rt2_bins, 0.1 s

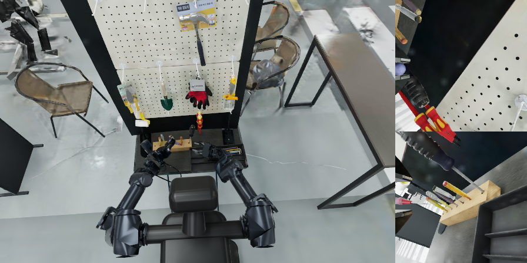R 542 -26 205, 53 73 -43, -82 32 -47, 36. L 572 116 236, 84 -50 -20, -25 -69 68, 15. Camera -159 -25 1448, 55 -1 -84, -6 -100 -3

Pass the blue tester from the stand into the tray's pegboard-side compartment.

0 128 127 128 128 128 128 168 125 121 131 119 128 127 255
